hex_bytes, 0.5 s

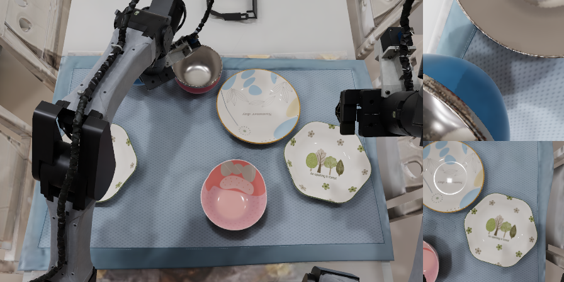R 265 539 277, -2 88 48, 100 0 4, 93. L -119 750 470, -18 94 27, 50 33 -80, 7. Camera 850, 3 92 38, 100 -3 0

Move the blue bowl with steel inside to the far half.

80080080080080080000080F8008077FD80B815FFF
